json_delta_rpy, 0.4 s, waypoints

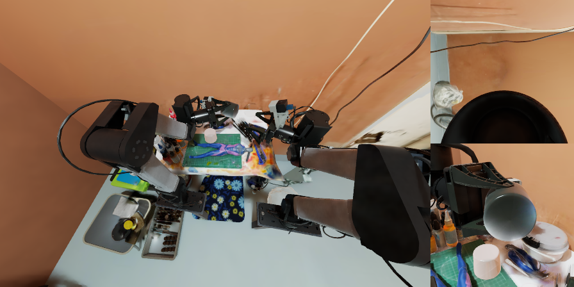R 288 -62 200, 43 90 -1, 90 -43 -1, 92. L 340 46 208, 40 -92 0, -1 0 100, 64. Camera -81 -1 548, 57 17 -80, 17 -98 -9

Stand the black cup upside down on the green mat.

{"right": {"position": {"x": 0.0, "y": -0.2, "z": 0.1}, "grip": 1.00}, "left": {"position": {"x": -4.0, "y": -4.3, "z": -6.6}, "rotation": {"roll": -0.2, "pitch": 1.5, "yaw": -2.1}, "grip": 0.64}}
